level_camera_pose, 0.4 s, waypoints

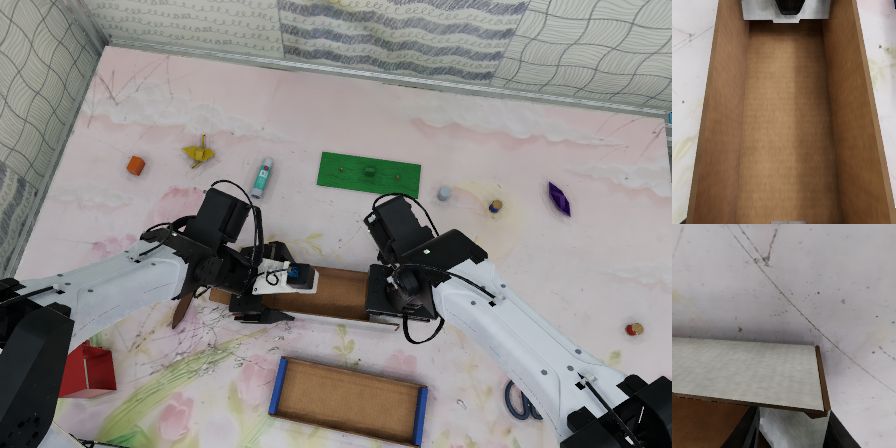R 89 729 146, -13 99 2, 98 13 -12, 41. L -69 754 167, 65 76 -8, -13 0 -99, 77. Camera 767, 1 94 35, 100 -1 0
R522682286487599502598513488041 L483688292565576492487500401077

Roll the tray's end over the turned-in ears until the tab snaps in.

R523683287490599502599510487041 L483688292564576492488500401073
